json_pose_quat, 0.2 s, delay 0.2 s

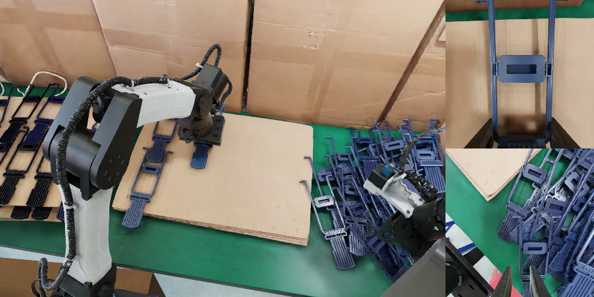R 192 -289 128, 18 32 -93, 73 -67 -9, 19. L 429 103 39, 37 0 -93, -2 -100 -1, 55. Camera -111 -32 728, 59 10 -80, 16 -99 0
{"right": {"position": [0.192, -0.289, 0.128], "rotation": [0.114, -0.903, -0.387, -0.147], "gripper": 0.019}, "left": {"position": [0.429, 0.103, 0.039], "rotation": [0.002, -0.982, 0.013, -0.187], "gripper": 0.055}}

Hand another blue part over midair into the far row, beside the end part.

{"right": {"position": [0.192, -0.288, 0.129], "rotation": [0.115, -0.903, -0.387, -0.149]}, "left": {"position": [0.428, 0.104, 0.038], "gripper": 0.076}}
